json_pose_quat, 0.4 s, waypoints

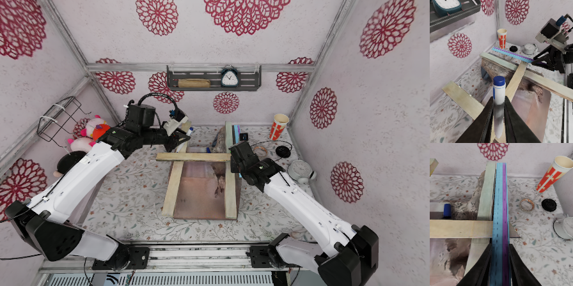R 324 -178 226, 71 -4 -70, -2 -100 4, 28. L 366 47 326, 45 -72 -53, -86 -50 -6, 14. Camera -59 -61 796, 64 -1 -77, -1 -100 0
{"right": {"position": [0.324, -0.178, 0.226], "rotation": [0.022, 0.923, -0.001, 0.385], "gripper": 0.028}, "left": {"position": [0.366, 0.047, 0.326], "rotation": [0.219, 0.748, -0.450, 0.435], "gripper": 0.014}}

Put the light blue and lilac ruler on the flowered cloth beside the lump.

{"right": {"position": [0.352, -0.278, 0.229], "rotation": [0.001, 0.907, 0.010, 0.422], "gripper": 0.000}, "left": {"position": [0.328, 0.005, 0.263], "rotation": [0.002, 0.756, -0.610, 0.236], "gripper": 0.000}}
